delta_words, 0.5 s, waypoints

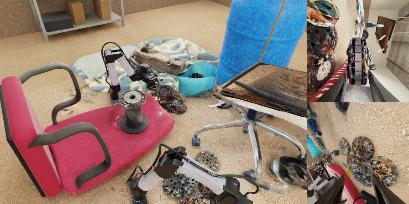R 295 971 542, 12 77 63, -15 64 -76, 58. L 37 946 1336, 70 11 -70, 11 -99 -5, 46. Camera 1112, 0 63 78, 100 0 0

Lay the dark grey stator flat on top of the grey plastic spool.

R right 0 close 1 L left 12 up 77 near 18 tipaway 2 cw 5 tipright 8 close 40
